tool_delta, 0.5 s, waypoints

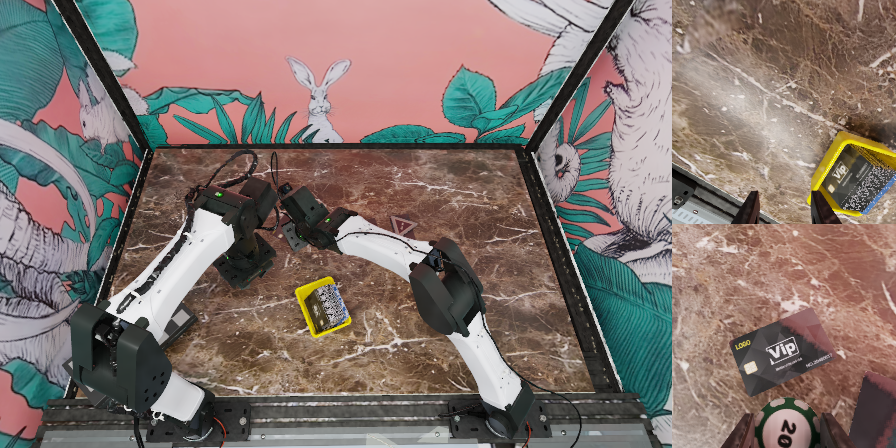R -88 831 518, -36 78 52, 81 -1 58, 38. L -161 735 337, -1 100 -2, 72 1 69, 30. Camera 893, 1 84 54, 100 -1 0

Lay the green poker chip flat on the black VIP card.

R507502508500501501494 L500500500500500500499
